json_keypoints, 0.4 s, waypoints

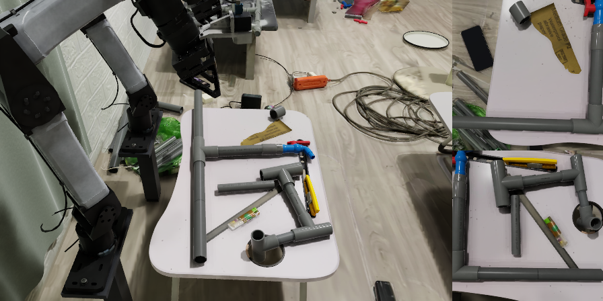R 228 -42 308, 47 4 -88, 12 -99 2, 55. L 219 272 290, 40 5 -91, 13 -99 0, 55. Camera 275 -654 653, -3 77 -64, 100 4 0
{"right": {"points": [171.7, -46.7, 413.7, 223.0, -4.5, 307.0, 232.0, -78.9, 308.2]}, "left": {"points": [170.2, 266.1, 399.8, 223.4, 234.6, 290.3, 213.9, 309.1, 290.0]}}

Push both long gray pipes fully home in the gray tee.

{"right": {"points": [173.6, -46.6, 414.3, 227.4, -3.1, 309.2, 236.1, -78.6, 309.9]}, "left": {"points": [170.8, 266.1, 402.0, 225.7, 233.9, 293.4, 216.8, 309.2, 293.0]}}
